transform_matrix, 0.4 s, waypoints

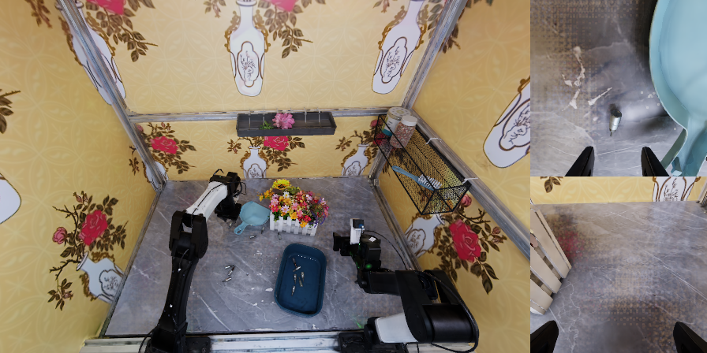R 350 -307 83, 90 1 -43, 0 -100 -3, 93. L 461 176 50, 0 3 -100, -22 -97 -3, 38. Camera -104 13 892, 70 0 -71, -2 -100 -2
right matrix: 0.430 -0.004 0.903 0.350 -0.032 -0.999 0.011 -0.307 0.902 -0.034 -0.430 0.083; gripper: 0.093
left matrix: 0.975 -0.222 -0.001 0.461 -0.222 -0.975 0.030 0.176 -0.007 -0.029 -1.000 0.050; gripper: 0.038

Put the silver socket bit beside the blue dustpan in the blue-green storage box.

right matrix: 0.430 -0.004 0.903 0.350 -0.032 -0.999 0.011 -0.306 0.902 -0.034 -0.430 0.084
left matrix: 0.975 -0.222 -0.006 0.464 -0.222 -0.975 0.002 0.177 -0.006 -0.001 -1.000 0.042
